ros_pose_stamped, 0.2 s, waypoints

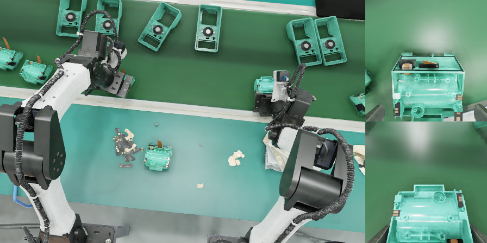R 486 -298 23, 82 11 -56, 13 -99 0, 80. L 466 197 44, 33 -10 -94, -31 -95 0, 93. Camera 66 -42 865, 33 2 -94, 9 -100 1
right_pose: {position: {x: 0.4858, y: -0.2984, z: 0.0228}, orientation: {x: -0.883, y: -0.058, z: -0.465, w: 0.033}}
right_gripper: {position: 0.0797}
left_pose: {position: {x: 0.4656, y: 0.1967, z: 0.0444}, orientation: {x: 0.972, y: -0.154, z: 0.176, w: 0.025}}
left_gripper: {position: 0.0927}

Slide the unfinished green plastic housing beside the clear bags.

right_pose: {position: {x: 0.4840, y: -0.2984, z: 0.0169}, orientation: {x: -0.887, y: -0.053, z: -0.457, w: 0.035}}
right_gripper: {position: 0.0940}
left_pose: {position: {x: 0.4711, y: 0.1966, z: 0.0262}, orientation: {x: 0.972, y: -0.155, z: 0.174, w: 0.026}}
left_gripper: {position: 0.0938}
